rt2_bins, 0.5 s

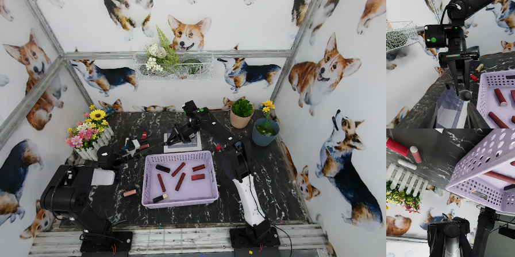R 383 52 172, -19 79 -59, -85 -43 -30, 17. L 349 132 215, 43 -90 9, -83 -44 -35, 36. Camera -129 -44 889, 64 -2 -77, -3 -100 0

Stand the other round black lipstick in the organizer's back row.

0 128 128 128 128 129 127 249 128 128 127 128 128 127 156
